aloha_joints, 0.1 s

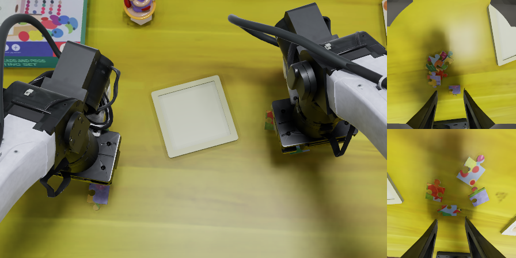R joints 19 94 56 -54 1 8, 249 -145 34, -1 -1 -100, 19 -98 1, 46. L joints -19 79 46 -53 1 -8, 209 156 48, 6 -3 -100, -18 -98 2, 45. Camera 1 0 853, 31 1 -95, 0 -100 -2
[-0.330, 1.381, 0.795, -0.927, 0.014, -0.146, 0.49, 0.328, 1.633, 0.980, -0.940, 0.010, 0.142, 0.50]

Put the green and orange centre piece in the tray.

[-0.225, 1.479, 0.891, -0.963, 0.050, 0.172, 0.50, 0.328, 1.633, 0.980, -0.940, 0.010, 0.142, 0.50]
